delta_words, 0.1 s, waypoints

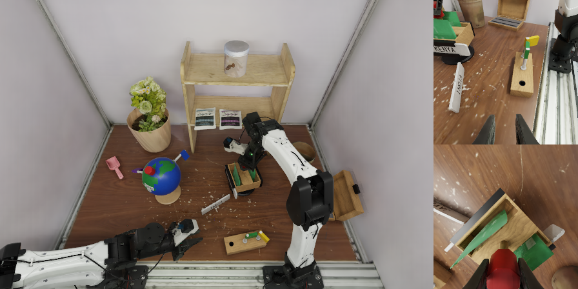R 113 729 497, -19 97 11, 50 0 86, 30. L -66 760 228, 84 43 31, 35 0 -94, 25. Camera 883, 0 77 64, 100 0 0

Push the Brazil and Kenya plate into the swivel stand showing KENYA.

R left 3 down 2 away 7 ccw 1 tipleft 2 close 16 L left 3 down 4 near 1 tipaway 0 open 1
